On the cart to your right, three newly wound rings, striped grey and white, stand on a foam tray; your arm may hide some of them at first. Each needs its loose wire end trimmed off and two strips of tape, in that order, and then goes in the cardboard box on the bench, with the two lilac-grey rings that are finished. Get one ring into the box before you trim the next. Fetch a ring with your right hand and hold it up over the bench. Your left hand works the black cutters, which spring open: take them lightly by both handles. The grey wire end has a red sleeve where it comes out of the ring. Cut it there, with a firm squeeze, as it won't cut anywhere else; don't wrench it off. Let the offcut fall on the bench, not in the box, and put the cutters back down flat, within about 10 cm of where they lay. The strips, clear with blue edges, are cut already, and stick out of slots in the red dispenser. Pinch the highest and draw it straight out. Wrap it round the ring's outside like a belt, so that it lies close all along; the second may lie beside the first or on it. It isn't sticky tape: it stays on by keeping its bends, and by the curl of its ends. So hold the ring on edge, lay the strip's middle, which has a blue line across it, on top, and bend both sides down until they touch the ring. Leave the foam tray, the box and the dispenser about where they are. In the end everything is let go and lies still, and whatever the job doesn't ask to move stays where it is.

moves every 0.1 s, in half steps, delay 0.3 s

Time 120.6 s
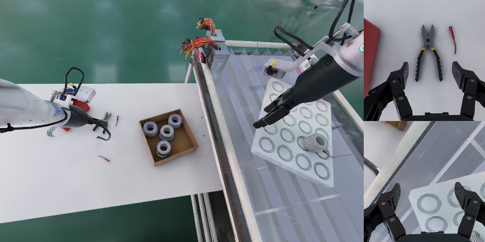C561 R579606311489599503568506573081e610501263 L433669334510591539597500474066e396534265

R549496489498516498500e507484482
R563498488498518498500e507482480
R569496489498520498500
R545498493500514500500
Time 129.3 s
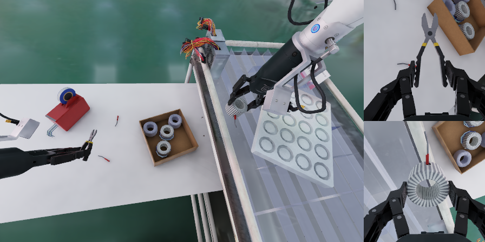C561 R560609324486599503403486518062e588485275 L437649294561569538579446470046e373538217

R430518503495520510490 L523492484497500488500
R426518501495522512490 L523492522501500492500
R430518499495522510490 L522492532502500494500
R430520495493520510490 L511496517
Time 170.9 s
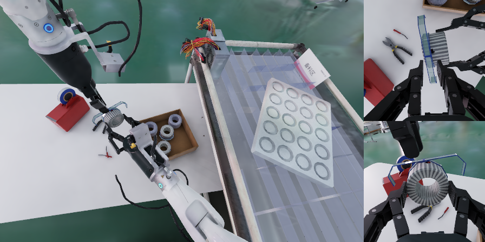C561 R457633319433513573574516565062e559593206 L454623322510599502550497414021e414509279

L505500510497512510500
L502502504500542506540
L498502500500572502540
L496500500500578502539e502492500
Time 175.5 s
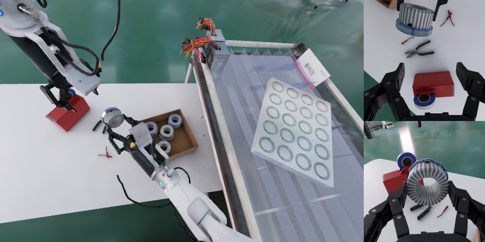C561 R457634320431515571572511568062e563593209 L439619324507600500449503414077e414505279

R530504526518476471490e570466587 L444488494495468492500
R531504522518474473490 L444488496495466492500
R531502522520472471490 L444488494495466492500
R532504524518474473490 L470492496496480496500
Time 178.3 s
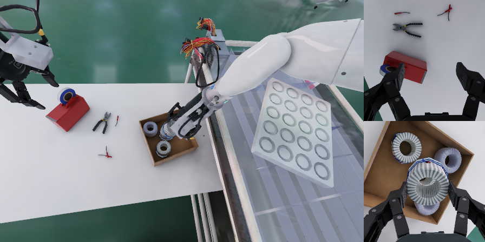C561 R511650320466594504424470557062e582522287 L418614323517599499490500401077e411506277

R522506499501490482490
R522506501501492486490
R516504503501494488490
R516504503501496490490
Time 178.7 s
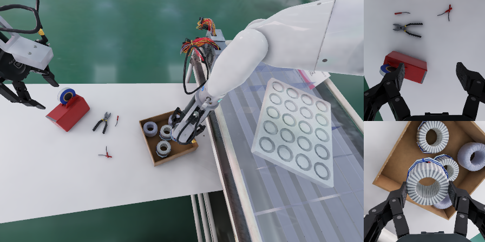C561 R519653318485599503415485550062e571518291 L418614323517599499490500401077e411506277

R512502503501496492490
R514502503501496492490
R514504505501496492490
R510502505501496492490
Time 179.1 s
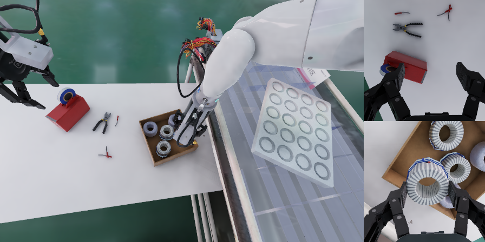C561 R522654317492600502412492547062e566517292 L418614323517599499490500401077e411506277

R504500502
hold
hold
hold
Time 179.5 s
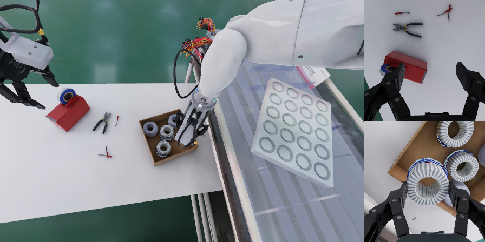C561 R525655317497600502411497545062e563517293 L418614323517599499490500401077e411506277

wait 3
R498530500
R494560498
R493564489
R495564492
R496570498e497564492
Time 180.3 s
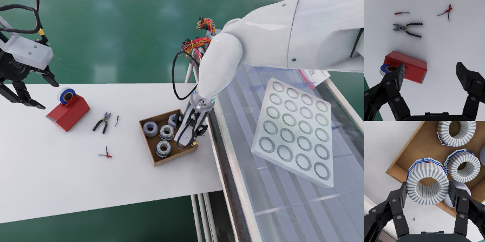C561 R525658318498600502411497545062e561520293 L418614323517599499490500401077e411506277

R498550496e503550492
R499530492
R498522498
R496514498500500502514
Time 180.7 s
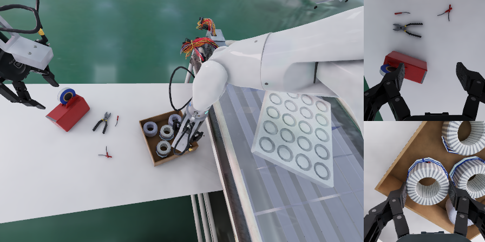C561 R524671317498600502410497545062e559530292 L418614323517599499490500401077e411506277

R494504498502500502513
R496500500502500502510
hold
hold
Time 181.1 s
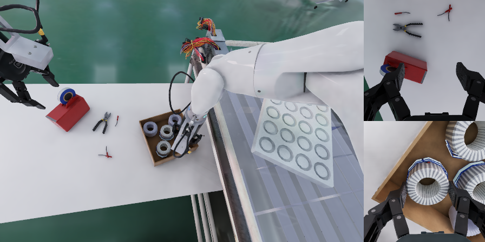C561 R524675317498600502411497545067e559534292 L418614323517599499490500401077e411506277

hold
hold
R500462500
R500424500
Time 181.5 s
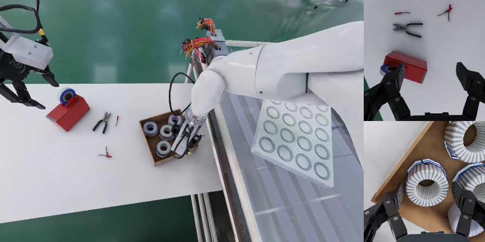C561 R524675317498600503411497544073e559534292 L418614323517599499490500401077e411506277

R504406506
R504406502
R510408497e532446496
R514410495e537450492
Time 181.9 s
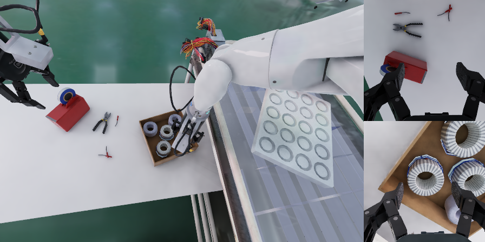C561 R524665317497600503410496544073e562527292 L418614323517599499490500401077e411506277

R522412493
R523410491
R512446495e521468491
R506484498e510500497
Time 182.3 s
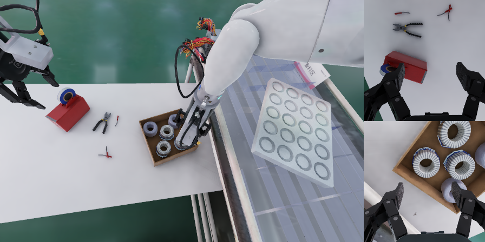C561 R526647316497600503410496544073e568514292 L418614323517599499490500401077e411506277

hold
Re502512500
Re504516502
Re504518502
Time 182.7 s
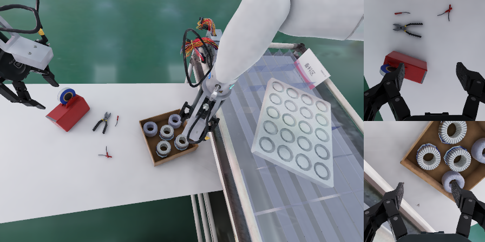C561 R528638315497600503410496544073e570506290 L418614323517599499490500401077e411506277

Re504518502
Re504518502
Re506518502
Re506518502
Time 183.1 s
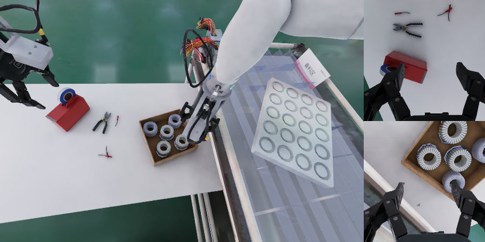C561 R528638315497600503411496545073e570505290 L418614323517599499490500401077e411506277

Re506518502
Re506518500
hold
hold
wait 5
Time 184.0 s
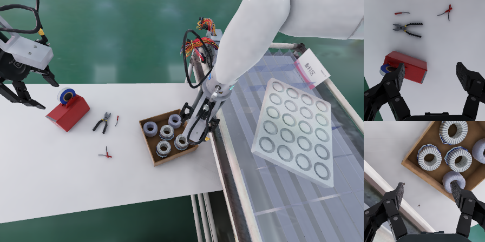C561 R528638314497600503411496545073e570505290 L418614323517599499490500401077e411506277

hold
hold
hold
hold
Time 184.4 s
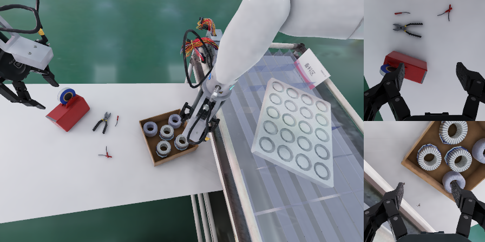C561 R528638315497600503411496545073e570505290 L418614323517599499490500401077e411506277

hold
hold
hold
hold
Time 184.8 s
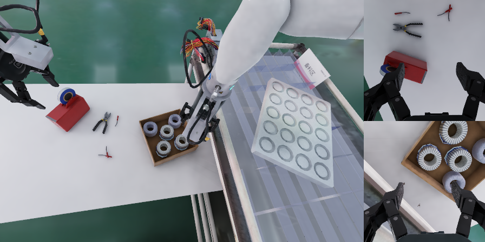C561 R528638315497600503411496545073e570505290 L418614323517599499490500401077e411506277

done
